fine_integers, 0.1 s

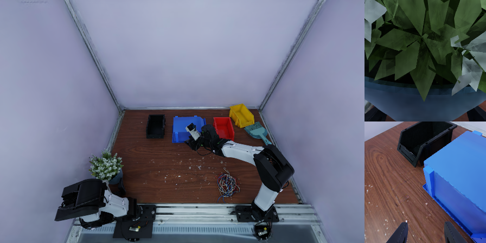R 363 34 127, 47 70 -54, 77 -62 -13, 45. L 138 456 44, 97 19 -16, 20 -98 3, 89. Camera -124 56 881, 64 2 -77, 1 -100 -1
36250,3431,12686,-21788,-9559,-11027,4488,13815,45631,4382,-23049,-2607,-19644,8881

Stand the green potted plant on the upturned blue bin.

35843,8578,12923,-19469,-10986,-11279,4464,14752,46282,4047,-22972,-1606,-19979,8859
